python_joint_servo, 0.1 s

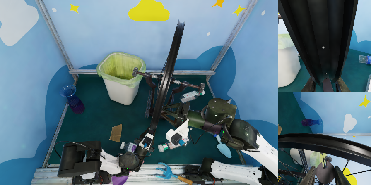R joints 57 55 77 -34 -7 -88, 162 -32 416, 43 87 -24, 18 17 97, 32. L joints -85 89 19 85 -54 20, 168 -4 214, 86 -49 15, -47 -87 -13, 30. Camera -101 86 870, 61 -4 -79, -3 -100 3
right.servo_j([1.001, 0.968, 1.336, -0.591, -0.123, -1.530])
right.gripper.move(0.032)
left.servo_j([-1.482, 1.546, 0.337, 1.491, -0.941, 0.354])
left.gripper.move(0.030)

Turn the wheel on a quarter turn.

right.servo_j([1.022, 0.980, 1.330, -0.570, -0.096, -1.522])
right.gripper.move(0.027)
left.gripper.move(0.026)
